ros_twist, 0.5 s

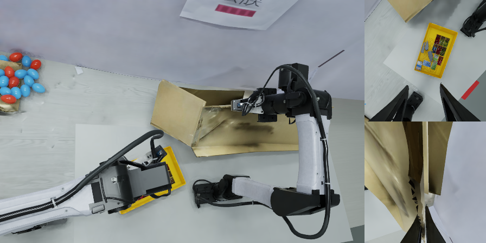R 251 -339 261, 29 -4 -95, 96 3 29, 4. L 66 61 213, 21 -29 -93, -81 -59 1, 57. Camera -2 204 917, 27 -39 -88, -12 -92 38

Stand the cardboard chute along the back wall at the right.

right_twist: {linear: {x: 0.017, y: -0.101, z: -0.033}, angular: {x: 0.03, y: 0.29, z: -0.01}}
right_gripper: {position: 0.000}
left_twist: {linear: {x: -0.044, y: -0.080, z: -0.062}, angular: {x: 0.05, y: 0.04, z: -0.20}}
left_gripper: {position: 0.047}
